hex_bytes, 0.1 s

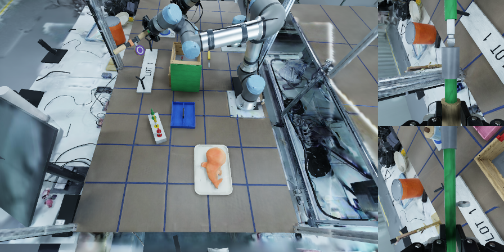R -76 571 1123, -51 71 49, 56 70 -44, 13. L -234 583 943, -58 62 53, 48 79 -39, 24. Camera 1014, 3 87 48, 100 -3 0

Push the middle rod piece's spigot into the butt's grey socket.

7F98027FF800800800FFF800800800800800800FFF
